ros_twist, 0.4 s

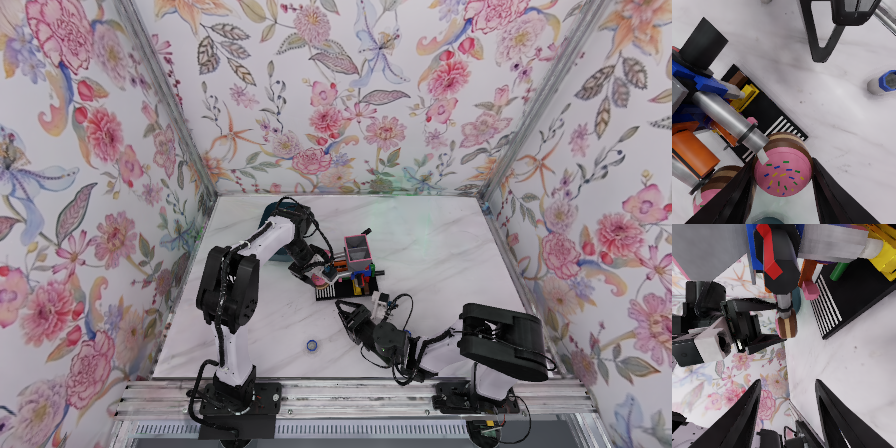R 199 47 111, 71 68 -21, -11 -18 -98, 55. L 305 113 102, -18 -42 -89, -76 63 -15, 58. Camera -124 71 882, 63 -1 -77, 0 -100 1

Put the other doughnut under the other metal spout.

right_twist: {linear: {x: 0.000, y: 0.000, z: 0.000}, angular: {x: 0.00, y: 0.00, z: 0.00}}
right_gripper: {position: 0.055}
left_twist: {linear: {x: 0.003, y: -0.016, z: 0.004}, angular: {x: 0.00, y: 0.00, z: 0.00}}
left_gripper: {position: 0.056}
